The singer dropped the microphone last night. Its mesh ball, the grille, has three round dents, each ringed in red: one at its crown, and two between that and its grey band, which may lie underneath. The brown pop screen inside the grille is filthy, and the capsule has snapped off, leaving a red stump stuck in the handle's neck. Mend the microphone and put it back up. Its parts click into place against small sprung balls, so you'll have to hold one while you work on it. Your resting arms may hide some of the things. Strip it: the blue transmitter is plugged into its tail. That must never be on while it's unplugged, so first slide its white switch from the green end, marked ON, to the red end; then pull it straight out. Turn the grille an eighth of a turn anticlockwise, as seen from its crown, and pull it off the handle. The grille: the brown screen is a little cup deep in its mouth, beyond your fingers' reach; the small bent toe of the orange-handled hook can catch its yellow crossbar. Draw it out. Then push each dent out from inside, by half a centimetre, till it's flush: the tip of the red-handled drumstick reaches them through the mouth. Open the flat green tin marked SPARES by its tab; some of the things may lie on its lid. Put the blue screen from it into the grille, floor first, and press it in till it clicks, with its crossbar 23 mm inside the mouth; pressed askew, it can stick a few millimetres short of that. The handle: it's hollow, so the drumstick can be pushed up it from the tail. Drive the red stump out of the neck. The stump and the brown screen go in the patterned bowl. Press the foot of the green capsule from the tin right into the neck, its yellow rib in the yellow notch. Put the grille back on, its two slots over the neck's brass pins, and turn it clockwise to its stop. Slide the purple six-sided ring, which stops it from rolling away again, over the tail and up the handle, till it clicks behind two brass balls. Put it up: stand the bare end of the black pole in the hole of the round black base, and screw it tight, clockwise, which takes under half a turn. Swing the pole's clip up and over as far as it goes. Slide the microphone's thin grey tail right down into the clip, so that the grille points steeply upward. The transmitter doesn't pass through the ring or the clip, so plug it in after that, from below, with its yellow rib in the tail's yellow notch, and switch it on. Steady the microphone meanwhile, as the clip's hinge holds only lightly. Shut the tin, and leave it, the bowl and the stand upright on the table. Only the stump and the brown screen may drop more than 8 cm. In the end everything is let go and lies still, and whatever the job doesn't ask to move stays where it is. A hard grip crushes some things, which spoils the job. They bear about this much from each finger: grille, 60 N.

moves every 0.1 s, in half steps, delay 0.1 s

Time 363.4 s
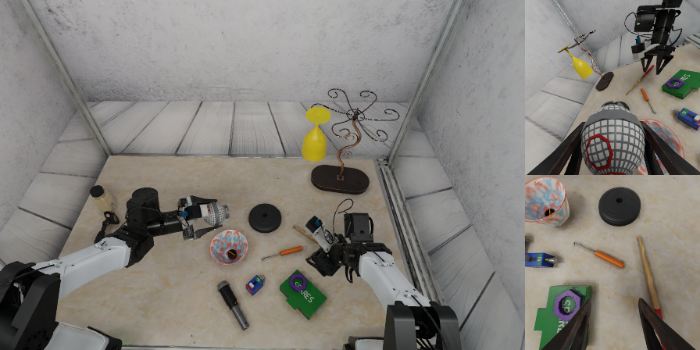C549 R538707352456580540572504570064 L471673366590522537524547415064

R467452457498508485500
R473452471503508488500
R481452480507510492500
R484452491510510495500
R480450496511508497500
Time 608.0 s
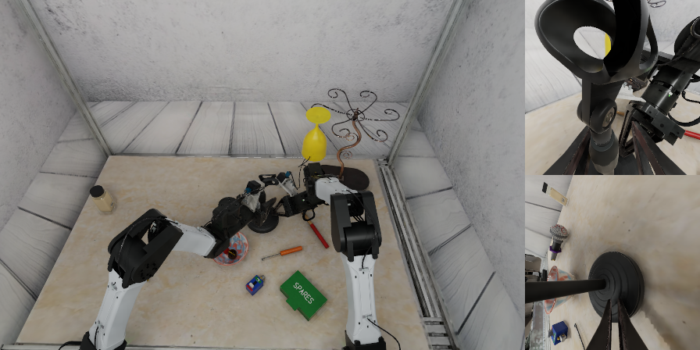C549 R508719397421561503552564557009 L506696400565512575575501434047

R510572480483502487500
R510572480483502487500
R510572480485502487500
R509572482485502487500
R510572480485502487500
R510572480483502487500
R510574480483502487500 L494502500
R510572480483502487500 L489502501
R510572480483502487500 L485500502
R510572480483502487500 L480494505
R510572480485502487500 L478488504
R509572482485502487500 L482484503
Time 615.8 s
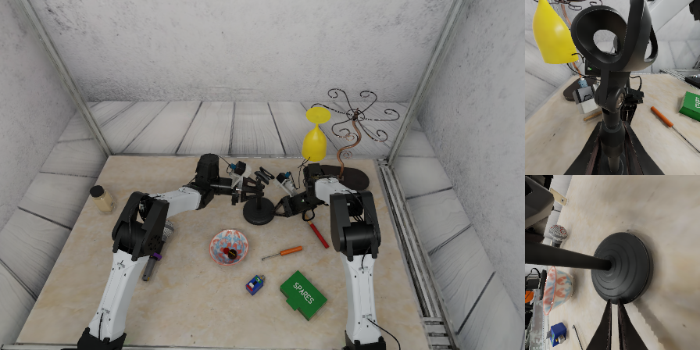C549 R508720397421561503552564557009 L501696404599512495495500400025

R507498496 L495500503
R507498496 L495500503
R507492498497502497500 L495500503
R506486500 L495500503
R506482502499502498500 L495500503
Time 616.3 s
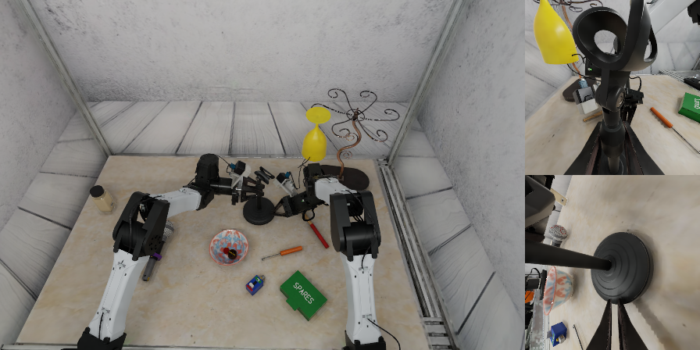C549 R508720397421561503552564557009 L501696404599511495495500400025

R503476503500502500500 L496500501
R503476503 L496502501
R503478503
R505478506
R505478506
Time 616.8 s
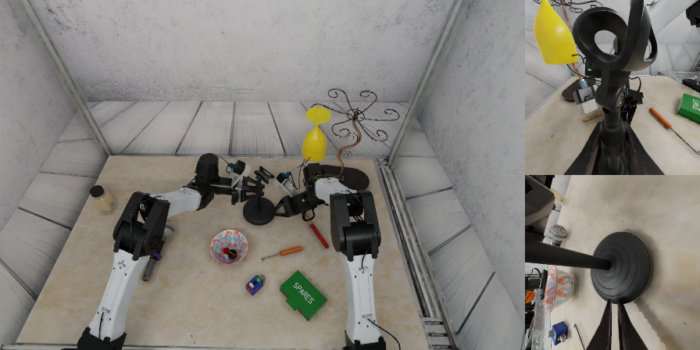C549 R508720397421561503552564556009 L501696404599510494494498400025

R505478506
R503478505
R501478504
R500480506
R498478508505500504500
R495478509507498504500
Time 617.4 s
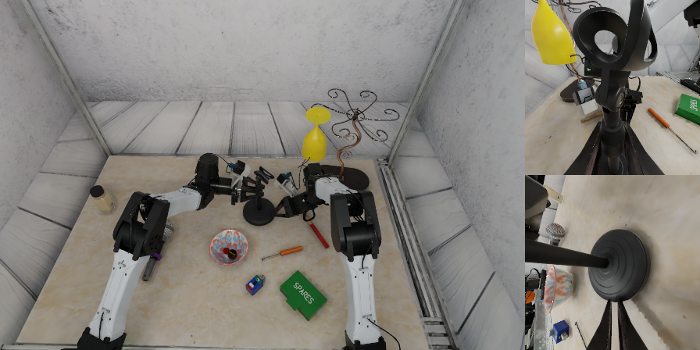C549 R509720396423564502554564554009 L501695403599510493493498400025

R493478508507498506500 L501502504
R494482507505498506500 L501502504
R495488503 L501502504
R496492501 L499502504
R496494499 L499502504
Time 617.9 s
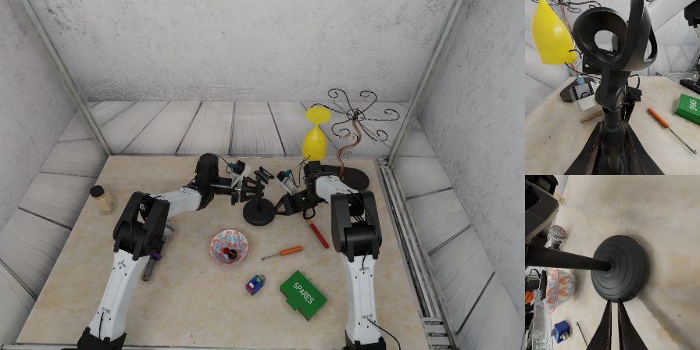C549 R509718397423563503554563555009 L501695403599510493493498400025

R497496497 L501502504
R497498497 L501502504
hold
hold
hold
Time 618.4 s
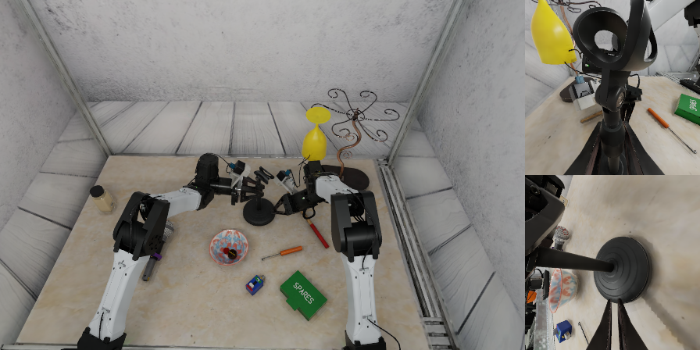C549 R508717397421562503553564556009 L501695403599510493493498400025

hold
hold
L499502502500498500538
L500500500500500500538
L481498501500500500524
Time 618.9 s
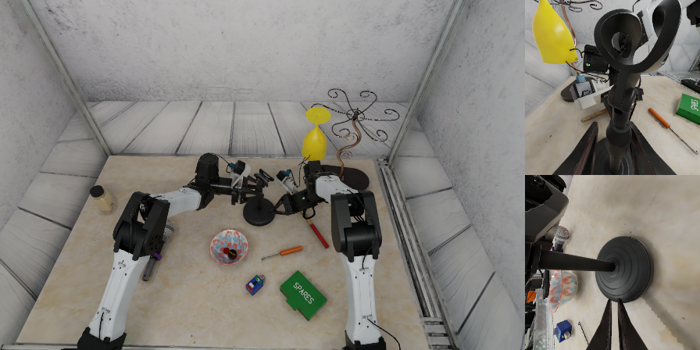C549 R508717397421562503552564556009 L501696403599510494494498400049

L461496499
L448494499
L442490498
L448478493503506497500
L469468487506508495500
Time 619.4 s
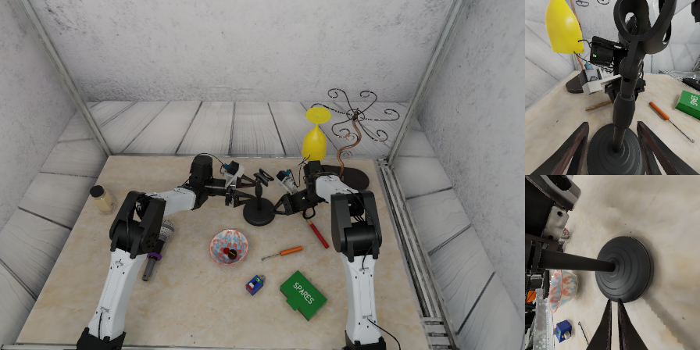C549 R508717397421562503552564556009 L495699406599512497497494400061

L476462483507510496500
L478460481507508496500
L475458484507508496500
L472456488508506494500
L470458487508506494500
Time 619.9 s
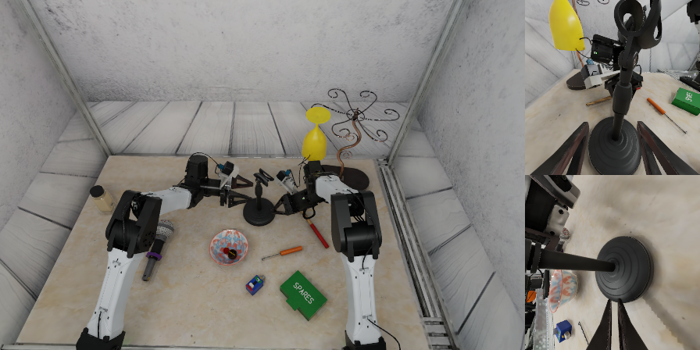C549 R508717397421562503552564556009 L491700406599512496496494400061

L473460486508506494500
L479458486508508494500
L486458485508508494500
L490458485507508496500
L491458487507506496500
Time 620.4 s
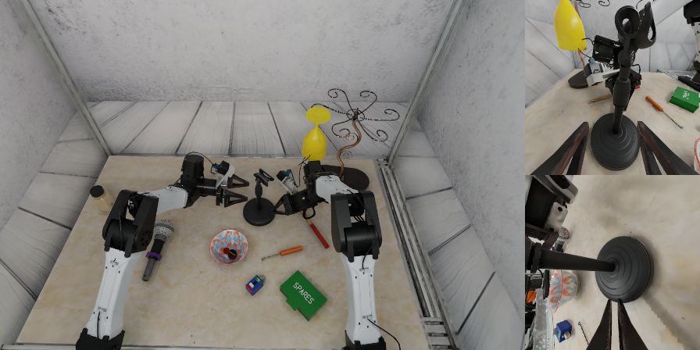C549 R508717397421562503552564556009 L488700406599512496496493400061

L491456487510506495500
L493454490510506495500
L493460490510506495500
L494476492506504495500
L497498495
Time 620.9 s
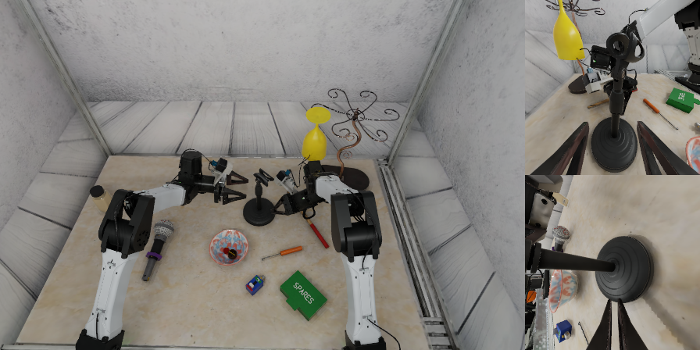C549 R508717397421562503552564556009 L487694405599510494494498400061

L499510498
L500512500
L501510502
L501510502
L501510502
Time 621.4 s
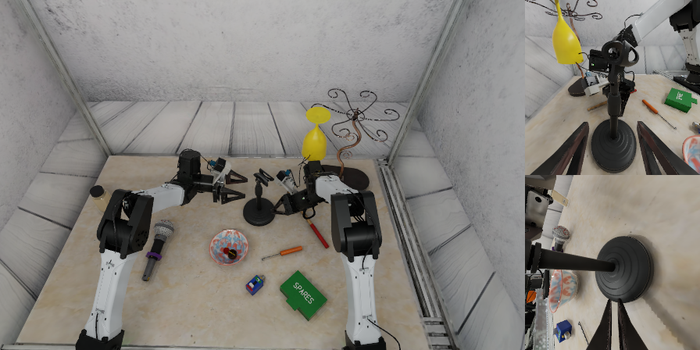C549 R508717397421562503552564556009 L487693404599509493493499400061

L501510502
L501512502
L502510501
L502510501
L500510500
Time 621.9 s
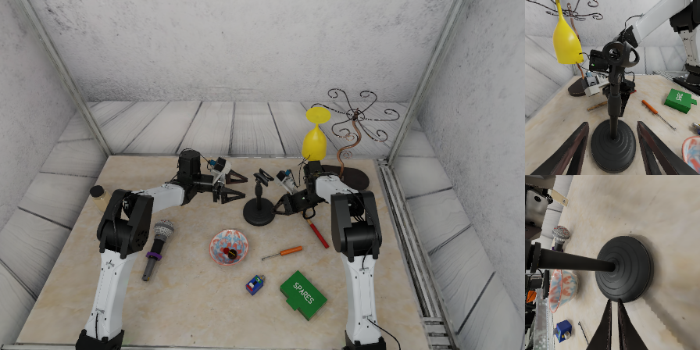C549 R508717397421562503552564556009 L487693404599509493493498400061

L499510502
L500510500
L500510500
L500508500
L500506500
L500504500
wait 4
R519474499 L470466487495490509500
R536446498 L441432474489480516500
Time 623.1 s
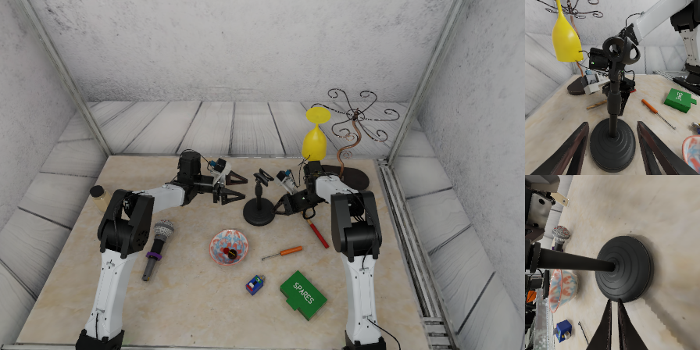C549 R508717397421562503552564556009 L487695404599510493494497400061

R542432498502502499500 L424406467488474519500
R541422504508504500500 L422372473497474518500
R531428501511502499500 L433378474501476517500
R519448491513510498507 L435412464492476519500
R511466484516518496507 L435440458485474523500
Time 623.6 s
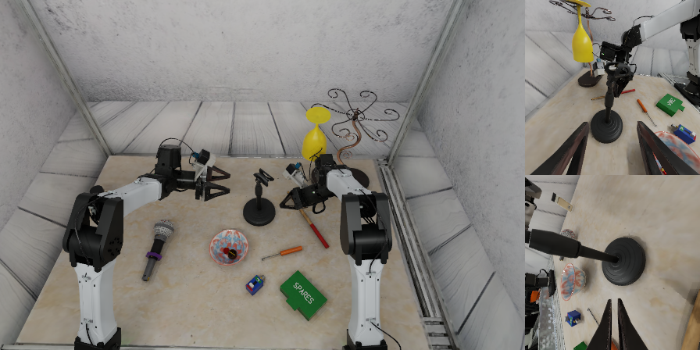C549 R516707396422562506554563555010 L474681399598520507510490401061

R509480482516524496500 L437450461483476522500
R509478496524532495510 L433444459485472523500
R511476505531538494510 L428442454484470525500
R509478513526532495505 L443452458487476521500
R506470521530536496509 L440456457485474523500
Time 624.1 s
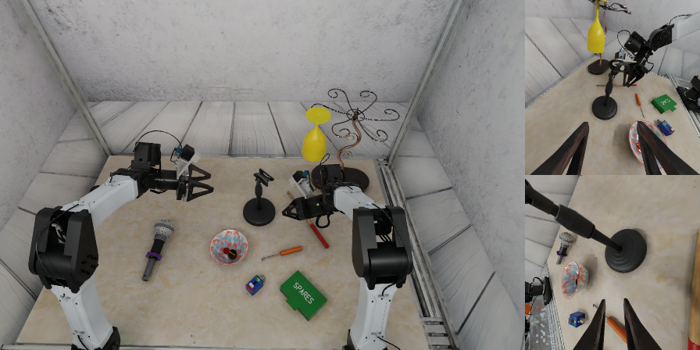C549 R519704386426564521564558550025 L461673393591535521529481406061

R504470522535540496508 L436468456483470524500
R505472506535544496514 L425476449479466527495
R505462510539548495510 L422476446479462529495
R505454518541550495515 L423484444479462529500
R506450521543554496511 L425498443476460531500
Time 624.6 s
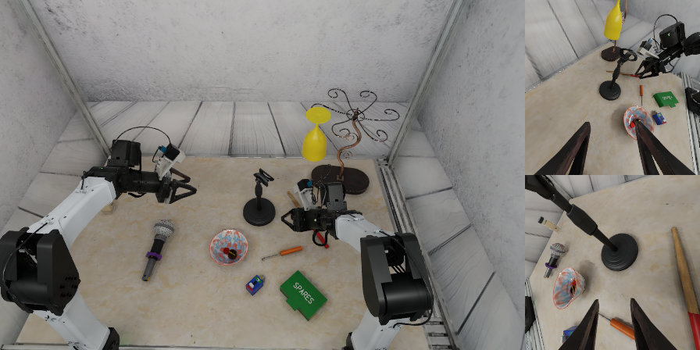C549 R519702380438562548578546542047 L447669386577553535552479417057

R508452523543554496514 L425514443475460530500
R510452524543556496509 L425524443475458530500
R509450526542558498513 L427532445475458530500
R507446525542558498510 L428536448476458531500
R505442524544560500515 L433540451478458531500
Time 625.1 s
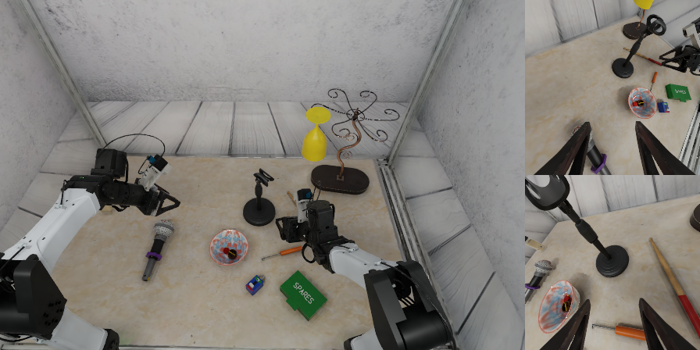C549 R517699377455555571589535529067 L436675378558571540572478434057

R508440523544560500511 L437544452480458532500
R504438522544560500506 L440548455481458530500
R503436524541558502500 L443550458483460528500
R505444524536550504500 L455538468489468522500
R505454524532552503500 L458540471491468522500
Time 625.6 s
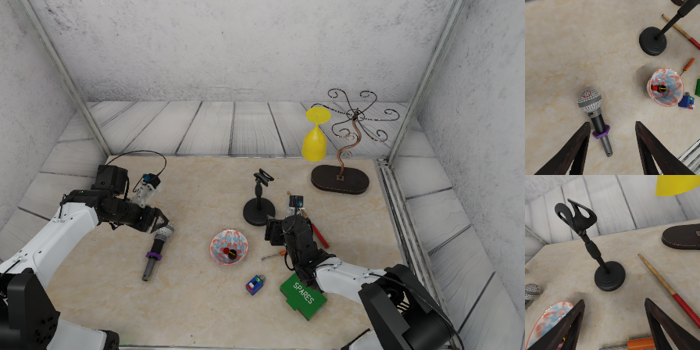C549 R513693376477540589596526513079 L424689369534586538588485456057

R499460525532552503500 L459540476493468523500
R493458523530544505500 L468528482498472520500
R488450526534544506500 L467532484498472520500
R486444527536546506500 L464536487498470520500
R480450525531542507500 L466536488498472520500
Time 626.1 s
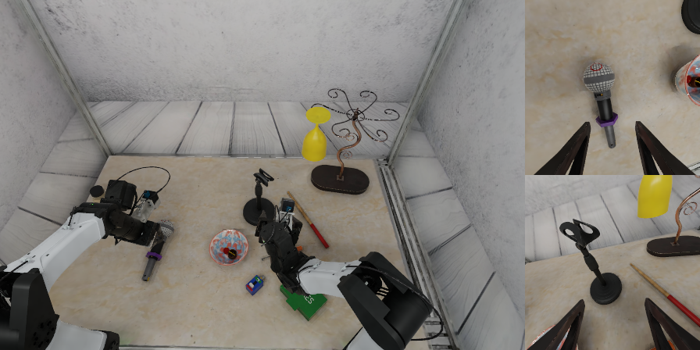C549 R510690378498529596598521496079 L418702363516593532596493472057

R470452525533546508500 L476516495502480513500
R470454525534548506500 L486498504506486508500
R473462521530542505500 L493488508507492504500
R481468515524536505500 L496488505505494504500
R490472514520532504500 L499490502
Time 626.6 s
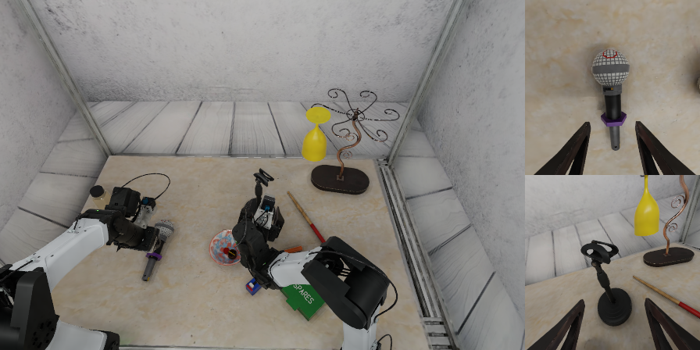C549 R501685382517514598596522480079 L415706362507594532598499481057

R485476514518528503500 L500488500
R483484509514524502500 L500490500
R483490508512520501500 L498490501
R486492506512518503500 L500490500
R486494506510516503500 L500490500
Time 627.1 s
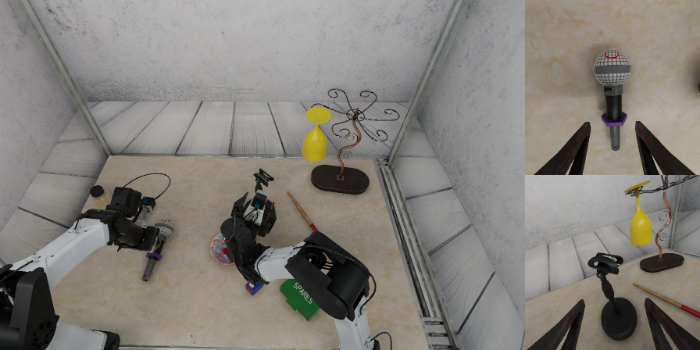C549 R498681384529506596593523471079 L415706362505594533598500482057

R484496506510514503500 L500492500
R484496506510514503500
R489500503508510502500
R494502500506508502500
R496502499503508503500
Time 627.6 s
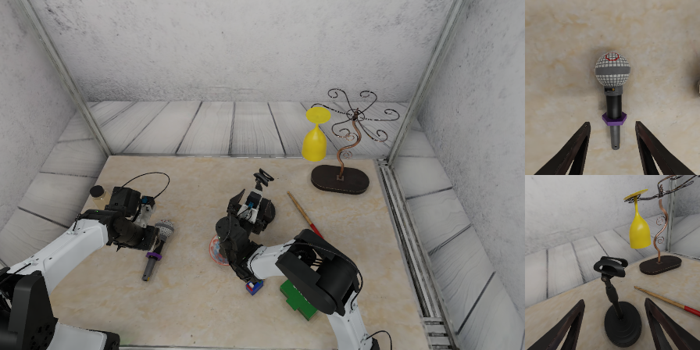C549 R496679386533502594591524467080 L415705362505594534598501482057

R496506499503506503500
R494506500503506503500
R494508500
R496504501
hold
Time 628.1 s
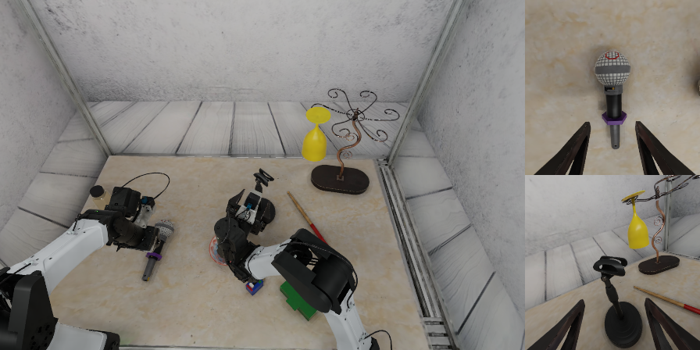C549 R496680385536501593590525465080 L415705362505594533598501482057

hold
hold
hold
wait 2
R504492516500504500500
R510480530499510502500
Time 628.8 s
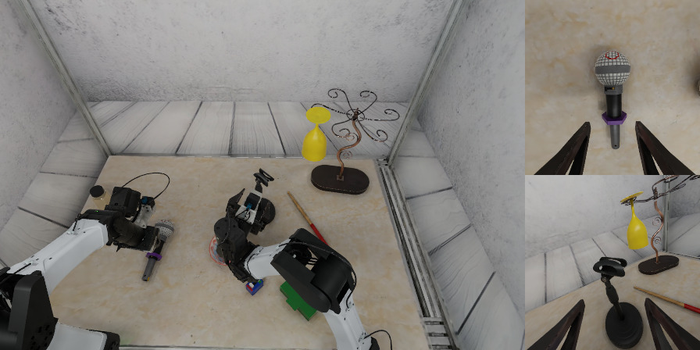C549 R496679386537500593590527465080 L415705362505594533598501482057

R515472542499514502500
R519474547498518499500
R521492533497514497500
R516508517495508496500
R518516516493506496500
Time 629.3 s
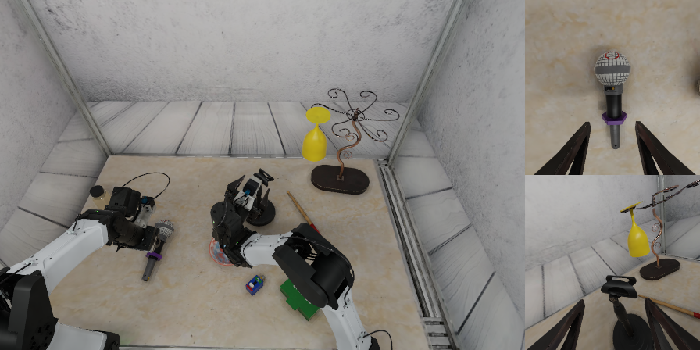C549 R496673392543500590586530459080 L415705362505594534598501482057

R522512525495506496500
R524510532496508499500
R522508525498506499500
R517508522
R511508518498502499500
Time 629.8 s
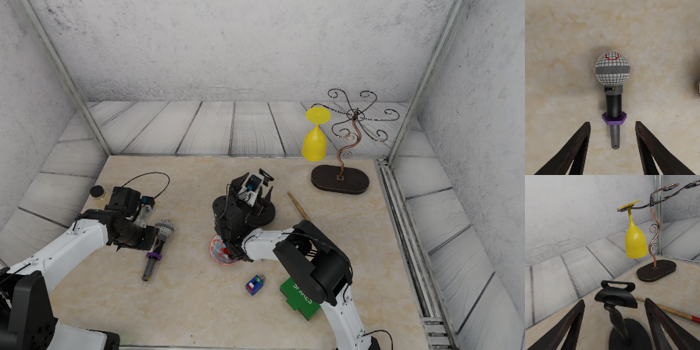C549 R499674396546501589585528455080 L415705362505594534598501482057

R512506522
R516506523498504499500
R516506523
R512506522
R510506515
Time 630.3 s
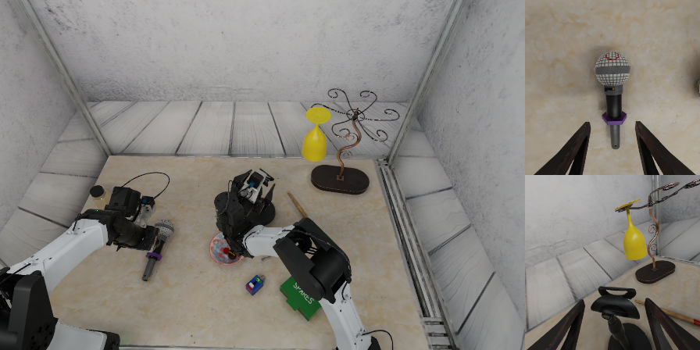C549 R500674398548501587584528453080 L415705362505594534598501482057

R507506512
R504506509
R504506509
R504506509498500499495
R504506509498500499495
R504504507500500500490
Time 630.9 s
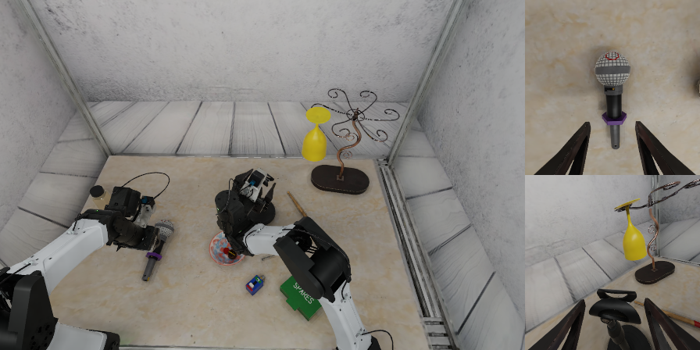C549 R501674399549501587584527453077 L415705362505594534598501482057

R503504503500500500490
R502502501500500500490
R500502500500500500490
R500502500500500500490
R500502500500500500490
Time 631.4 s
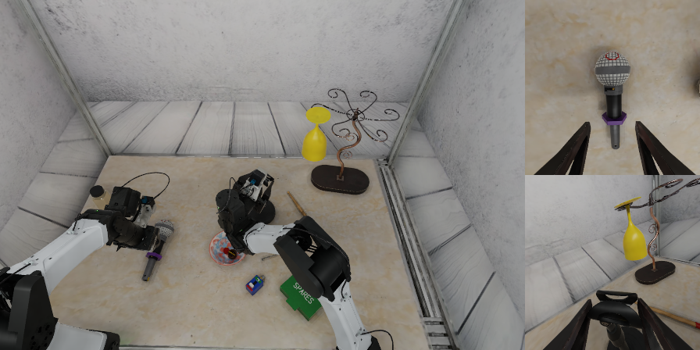C549 R501675400549501587584527453058 L415705362505594534598501482057

R501500498500500500490
R501500498500500500490
R501500498500500500495
R501500498500500500495
R501500498500500500495
